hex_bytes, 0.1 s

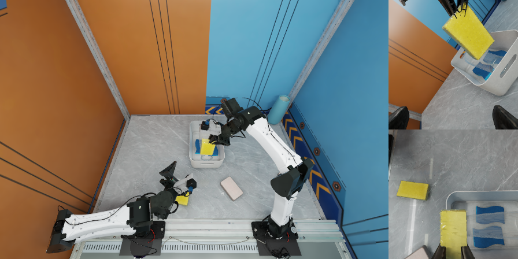R 68 614 431, -63 78 2, 0 -3 100, 14. L -63 645 302, 34 12 93, 58 75 -31, 92. Camera 881, -1 77 64, 100 1 0

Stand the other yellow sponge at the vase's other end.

8027F97FF80980A7FDDFD7DD8307E877E8128C305C
